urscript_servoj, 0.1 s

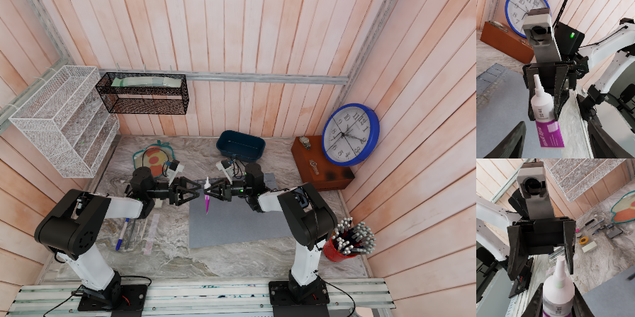R joints 25 107 48 48 -65 28, 313 12 170, -1 100 -8, 79 -4 -62, 26. L joints -16 102 39 60 73 -31, 302 49 184, 1 -100 -2, -83 -2 56, 65. Camera -105 -59 853, 64 -5 -77, -3 -100 4
servoj([0.4435, 1.8730, 0.8396, 0.8404, -1.1345, 0.4892]) # right
rq_move(183) # right
servoj([-0.2786, 1.7729, 0.6746, 1.0470, 1.2799, -0.5364]) # left
rq_move(72) # left

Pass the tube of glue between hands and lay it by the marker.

servoj([0.4460, 1.8283, 0.8604, 0.9358, -1.1163, 0.5194]) # right
rq_move(199) # right
servoj([-0.3625, 1.8194, 0.7072, 1.0991, 1.2048, -0.5336]) # left
rq_move(71) # left
